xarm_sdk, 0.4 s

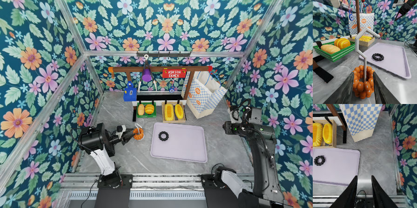R 232 -334 256, 56 1 -83, 0 -100 -1, 33. L 272 227 102, 47 -88 -6, -88 -47 0, 40. Camera -127 72 901, 63 -1 -78, 0 -100 1
right.set_servo_cartesian([231.8, -333.8, 256.1, -179.7, -34.3, 0.0])
right.set_gripper_position(302)
left.set_servo_cartesian([272.3, 226.9, 101.8, 178.8, -86.8, -60.5])
left.set_gripper_position(371)

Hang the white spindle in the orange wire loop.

right.set_servo_cartesian([231.8, -333.8, 256.2, -179.6, -34.3, 0.1])
right.set_gripper_position(298)
left.set_servo_cartesian([269.4, 226.2, 101.9, 172.4, -86.8, -53.4])
left.set_gripper_position(365)
